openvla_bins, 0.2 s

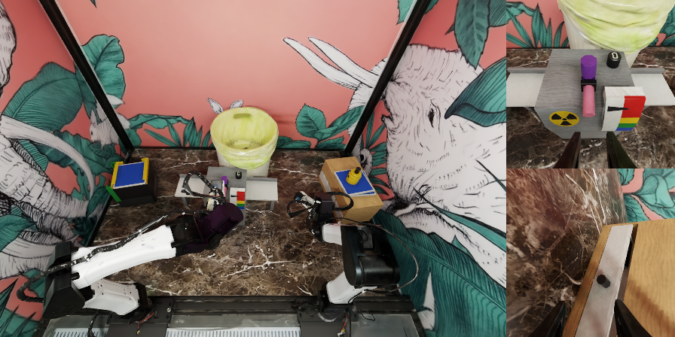R 290 143 975, 29 -26 92, 42 -83 -37, 47. L -102 112 755, 5 -36 93, 100 5 -4, 26. Camera 904, 3 -63 -77

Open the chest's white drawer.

130 127 129 120 141 105 124 132 124 134 128 128 128 67
